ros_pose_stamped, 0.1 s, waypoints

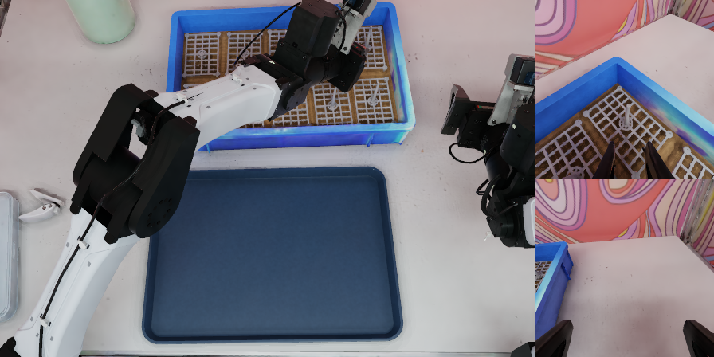R 418 -313 103, 95 -11 -30, -12 -99 -3, 96. L 534 -123 68, 63 -60 -50, -68 -73 2, 28. Camera -2 1 725, 41 3 -91, 1 -100 -3
right_pose: {position: {x: 0.4177, y: -0.3133, z: 0.1033}, orientation: {x: 0.806, y: -0.055, z: 0.589, w: 0.025}}
right_gripper: {position: 0.0962}
left_pose: {position: {x: 0.5341, y: -0.1227, z: 0.0685}, orientation: {x: 0.806, y: -0.313, z: 0.464, w: 0.191}}
left_gripper: {position: 0.0282}

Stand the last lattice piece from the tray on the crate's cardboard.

right_pose: {position: {x: 0.4178, y: -0.3133, z: 0.1035}, orientation: {x: 0.806, y: -0.055, z: 0.589, w: 0.025}}
left_pose: {position: {x: 0.5171, y: -0.0876, z: 0.1384}, orientation: {x: 0.786, y: -0.312, z: 0.496, w: 0.196}}
left_gripper: {position: 0.0290}
